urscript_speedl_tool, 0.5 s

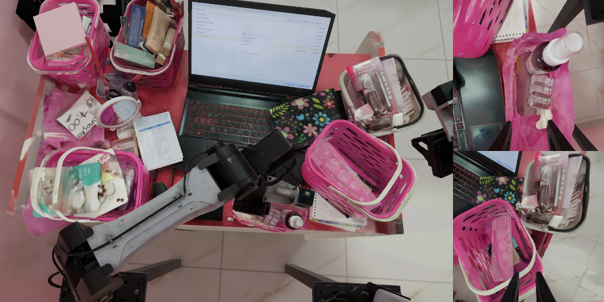R 358 591 186, -19 87 45, 93 1 37, 19. L 64 703 94, 33 94 -10, -25 -2 -97, 39. Camera 860, -3 96 28, 100 3 0

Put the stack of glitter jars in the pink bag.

speedl(in_tool([0.000, 0.000, 0.000, 0.00, 0.00, 0.00]), a=5) # right
rq_move(203) # right
speedl(in_tool([0.012, 0.003, -0.133, 0.15, 0.03, -0.28]), a=5) # left
rq_move(152) # left
